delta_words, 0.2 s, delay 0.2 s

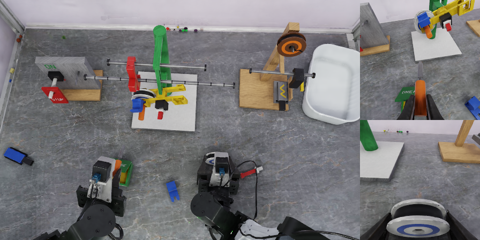R 102 780 154, 5 36 93, 100 -3 -4, 64. L -156 670 104, 17 50 85, 97 4 -22, 14. Camera 817, 0 94 33, 100 0 0

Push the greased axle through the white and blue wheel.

R left 8 away 2 tipaway 1 ccw 1 tipleft 2 close 6 L right 5 up 19 away 7 tipaway 3 ccw 1 tipright 3 close 14
